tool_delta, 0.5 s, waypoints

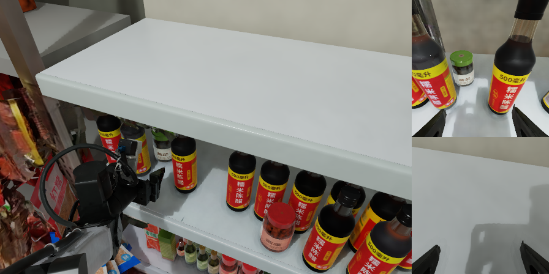R 375 219 349, 14 52 84, 99 -1 -16, 92. L -144 495 474, 34 23 91, 94 -1 -35, 75. Camera 638, 0 64 77, 100 0 0

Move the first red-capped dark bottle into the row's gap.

R500500500500500500500 L508405503494503501499
